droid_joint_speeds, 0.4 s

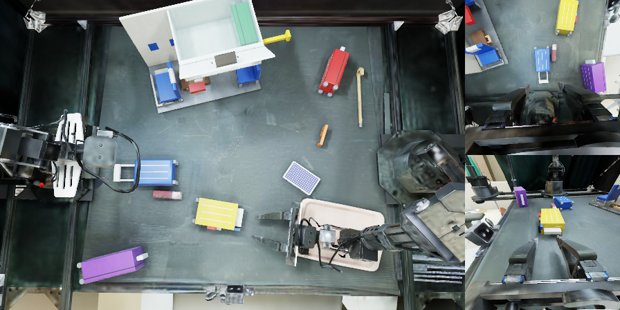R joints 41 31 46 51 -73 -11, -154 -52 32, 12 98 -17, 99 -12 1, 40. L joints -10 -42 40 4 75 -12, -17 278 205, 1 -30 -95, -100 -1 0, 62. Camera -112 0 867, 17 1 -99, 1 -100 -1

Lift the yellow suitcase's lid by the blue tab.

[0.14, -0.11, -0.01, 0.18, -0.02, -0.12, 0.66, 0.00, 0.00, 0.00, 0.00, 0.00, 0.00, 0.01]
